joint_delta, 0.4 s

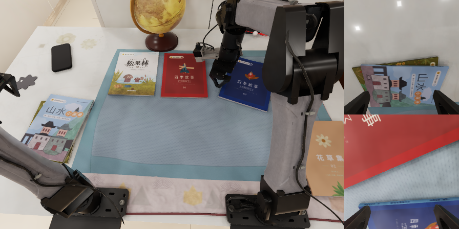R joints 10 128 106 -66 2 -57, 434 -151 35, 3 -2 -100, 92 -39 4, 92. L joints 51 108 92 -73 2 -33, 228 506 105, 1 0 -100, 99 -11 1, 91. Camera -45 -5 545, 51 5 -86, 5 -100 -2

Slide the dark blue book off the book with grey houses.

R509509484509489498501 L500500500500500500501
